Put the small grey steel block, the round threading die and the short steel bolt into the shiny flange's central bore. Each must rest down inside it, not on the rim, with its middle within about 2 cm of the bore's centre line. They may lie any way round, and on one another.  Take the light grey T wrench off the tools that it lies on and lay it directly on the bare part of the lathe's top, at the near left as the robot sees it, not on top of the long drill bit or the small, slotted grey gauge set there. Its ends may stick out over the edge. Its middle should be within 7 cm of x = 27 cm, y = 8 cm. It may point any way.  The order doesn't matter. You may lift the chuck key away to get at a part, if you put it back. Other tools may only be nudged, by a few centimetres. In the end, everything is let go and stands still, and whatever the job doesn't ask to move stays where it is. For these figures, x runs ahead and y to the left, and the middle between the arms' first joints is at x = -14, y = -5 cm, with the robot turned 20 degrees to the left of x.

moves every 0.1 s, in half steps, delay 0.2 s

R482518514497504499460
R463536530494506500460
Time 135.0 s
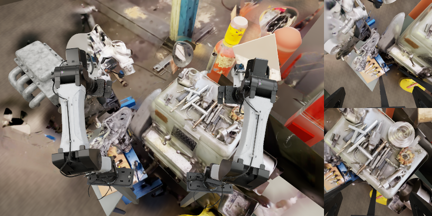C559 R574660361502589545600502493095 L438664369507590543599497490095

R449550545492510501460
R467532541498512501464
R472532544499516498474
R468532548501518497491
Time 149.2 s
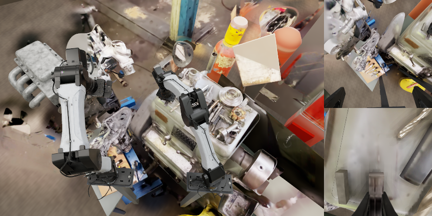C559 R517734408514598516589496454017 L438664369507590543599497490095

R508512503
R508512503
R510512503
R508512503
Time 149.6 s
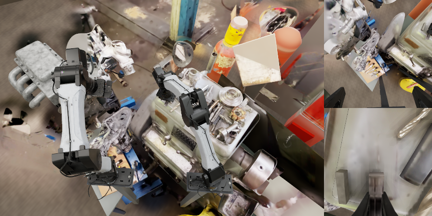C559 R517734408513598517589496454017 L438664369507590543599497490095

R508512503
R508512503
R508512503
R508512503
R508512503
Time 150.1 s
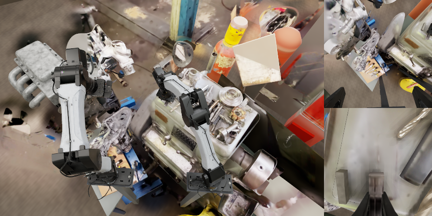C559 R517734408513598517589496454017 L438664369507590543599497490095

R508512503
R508512503
R508512503
R508512503
R508512503
R508510503501504502514
R508508503501504502510
R508506503501504502508
R503504503
R503480501
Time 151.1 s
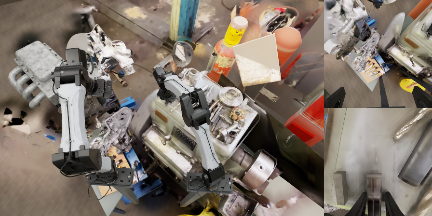C559 R518734408513598518588497453027 L438664369507590543599497490095

R502458499
R483446505503502501500
R464436513506502500500
R459450515506502500500
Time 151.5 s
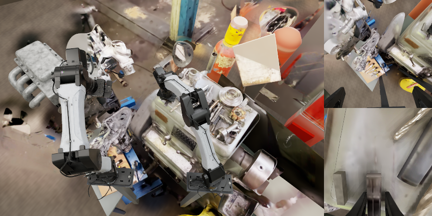C559 R518732408513598517588496452027 L438664369507590543599497490095

R462478503500500496500
R472500490495500493500
R482504488495500493500
R484496493
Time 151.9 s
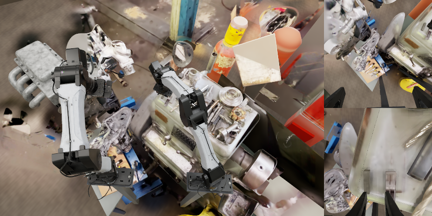C559 R512726412513597522588499452027 L438664369507590543599497490095

R480488499
R477486503
R482488499
R488492492
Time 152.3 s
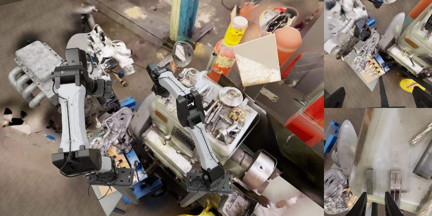C559 R510727413514596522587499451027 L438664369507590543599497490095

R494492490
R496490491
R494490492
R495490493
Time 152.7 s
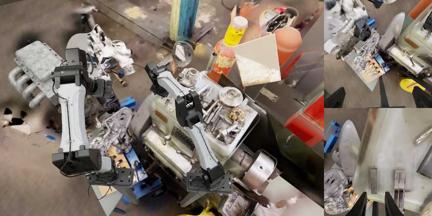C559 R509727413515597522587498451027 L438664369507590543599497490095

R493490494
R495492498
hold
hold
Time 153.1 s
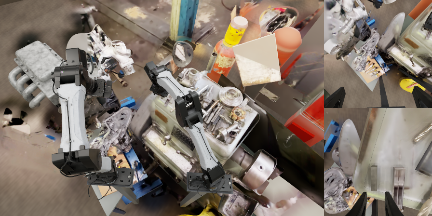C559 R508726412515597522588497452027 L438664369507590543599497490095

hold
hold
hold
R503514507
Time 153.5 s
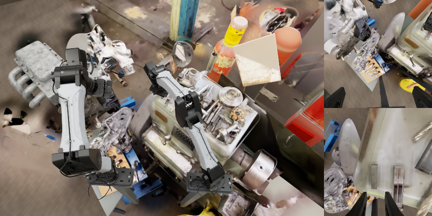C559 R509726412515597521588497452027 L438664369507590543599497490095

R503526512503500501500
R504532516
R507532517
R507528512
R506528510
R509526507
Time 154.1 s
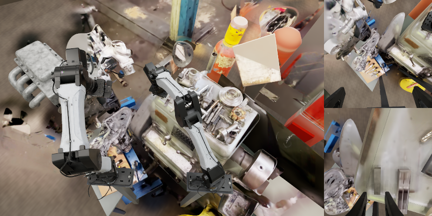C559 R508730414514596523588498452027 L438664369507590543599497490095

R509528507
R509530507
R509528507
R510524504
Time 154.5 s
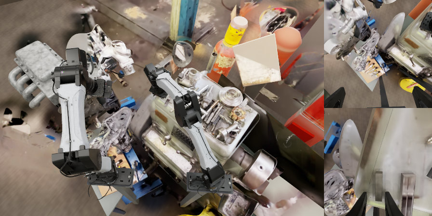C559 R508732415514596523587499451027 L438664369507590543599497490095

R510516503
R509514501
R507512501
R508512499
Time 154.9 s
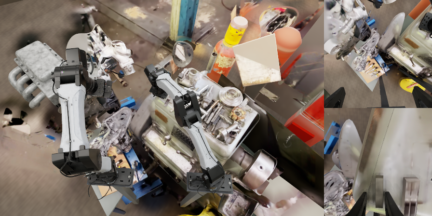C559 R508733415514596523587499451027 L438664369507590543599497490095

R506508500
R504504500
R504504500
R504504500
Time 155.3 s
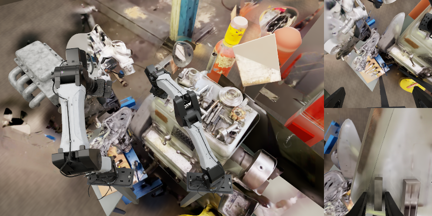C559 R509734415514596523588498452027 L438664369507590543599497490095

R504504500
R504504500
R504504500
R504504500
R504504500
R504504500
R504504500
R504504500500502500474
R504504500500502500474
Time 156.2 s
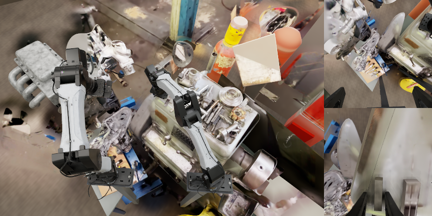C559 R509734415514596523588498453027 L438664369507590543599497490095

R498504501501502502491
R498504501501502502491
R498504501501502502491
R496484495
R492466490
R488438481
R483410475
R487412479
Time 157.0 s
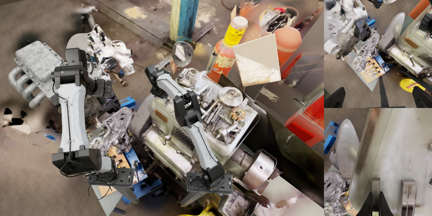C559 R510734414516596521588496452010 L438664369507590543599497490095

R483418490506502504491
R485434491506502504491
R487438495507502506491
R485440500509502507491
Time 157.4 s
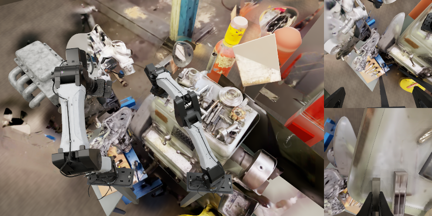C559 R510731412518597519588493452010 L438664369507590543599497490095

R483440501509502507491
R484442502509500507491
R486454503509500505491
R494476500
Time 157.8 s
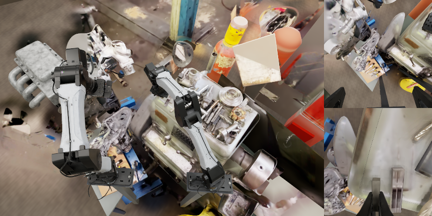C559 R509726412516596521587495452010 L438664369507590543599497490095

hold
R503514497
R502514499
R502514499
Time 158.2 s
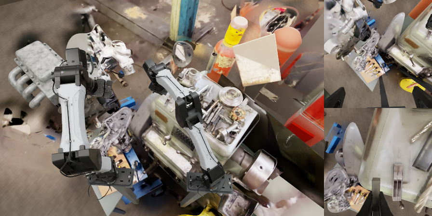C559 R508721412515596524587499451010 L438664369507590543599497490095

R502514499
R502514499
R502514499
R502514499
R502512499
R502512499
R527498498497494497491
R553482498497488497491
R561468497497486497491
R572434507503480501491
R571412514510476504491
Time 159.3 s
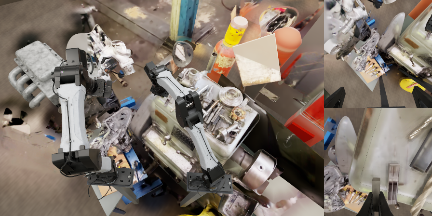C559 R513727409518597516589491454010 L438664369507590543599497490095

R573414509508470503491
R551432507507474501491
R552446507504472500491
R562458503502470499491
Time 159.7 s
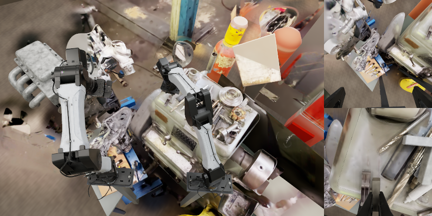C559 R526718411516597519592492462010 L438664369507590543599497490095

R573458498502466499491
R558452504505472502491
R562448509509472501491
R562450509509470501491
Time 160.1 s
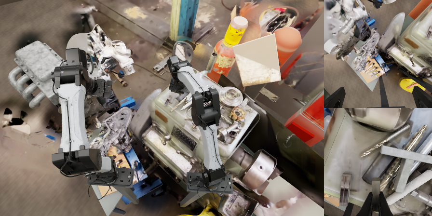C559 R537717410516597516596489473010 L438664369507590543599497490095

R571456504506466500491
R552458505507472501491
R561460507507472501491
R563462507506470500491
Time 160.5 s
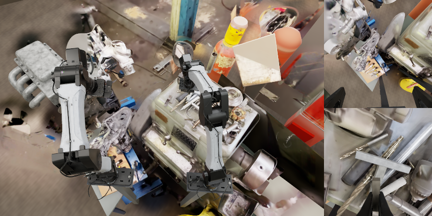C559 R549715409515597517598488483010 L438664369507590543599497490095

R572464503504466500491
R556464505506472500491
R561466505506472500491
R562468505508468499491
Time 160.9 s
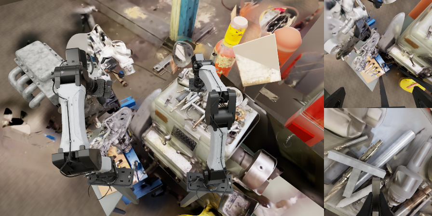C559 R560715409514598516599487494010 L438664369507590543599497490095

R571470504506464500491
R554468504508470499491
R561468505508472499491
R563470507508468499491
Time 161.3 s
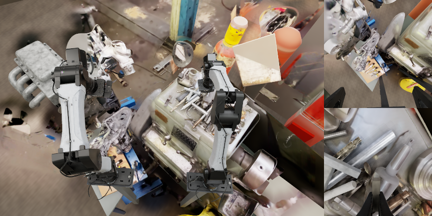C559 R572715408513598516599486505010 L438664369507590543599497490095

R569472506506466500491
R555472508508472499491
R560474510508472499491
R564478513506468498491
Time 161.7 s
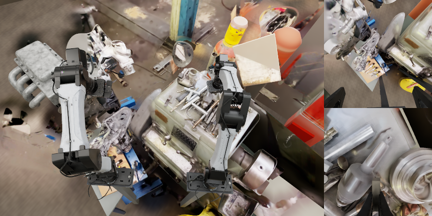C559 R583715407512598516598486515010 L438664369507590543599497490095

R567480516506466500491
R557490513504470500491
R549502504500474500491
R536506503498474501491
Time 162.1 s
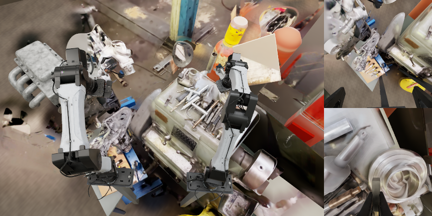C559 R594712408512597519595483526010 L438664369507590543599497490095

R527500508499476503491
R523496510501480502491
R520496507502482504491
R519498503502486504491
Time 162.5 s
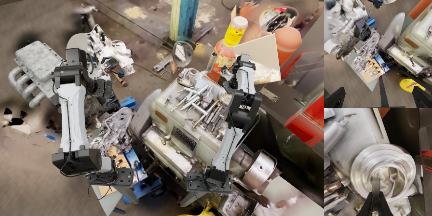C559 R600714408512598519592482534010 L438664369507590543599497490095

R515498505502488504491
R513498505502488504491
R511498506502488504491
R511498506502488504491
